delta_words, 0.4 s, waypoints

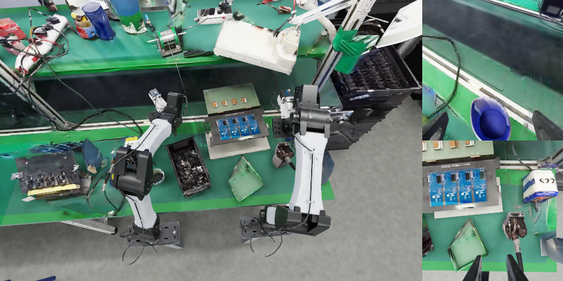R 226 675 404, -5 89 45, 100 1 9, 29. L -249 820 591, -50 58 64, 80 2 60, 94. Camera 980, -2 88 47, 100 2 0

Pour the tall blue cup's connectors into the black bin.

R right 0 open 1 L right 1 up 21 near 2 tipaway 2 open 1
